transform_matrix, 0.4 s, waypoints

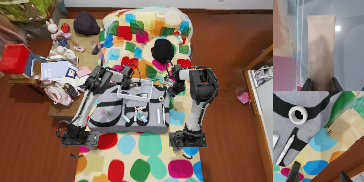R 315 -272 133, -1 0 -100, 57 -82 0, 54. L 432 51 30, 25 -18 -95, -96 4 -27, 25. Camera -188 -24 1132, 47 1 -88, 1 -100 -1
right matrix: 0.824 0.566 -0.013 0.315 0.566 -0.824 -0.004 -0.272 -0.013 -0.004 -1.000 0.133; gripper: 0.054
left matrix: -0.085 -0.963 0.254 0.432 -0.982 0.038 -0.185 0.051 0.168 -0.266 -0.949 0.030; gripper: 0.025

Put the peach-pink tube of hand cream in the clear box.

right matrix: 0.820 0.572 -0.014 0.316 0.572 -0.820 0.006 -0.272 -0.009 -0.013 -1.000 0.133
left matrix: -0.121 -0.955 0.270 0.436 -0.974 0.061 -0.220 0.036 0.193 -0.289 -0.938 0.025; gripper: 0.000
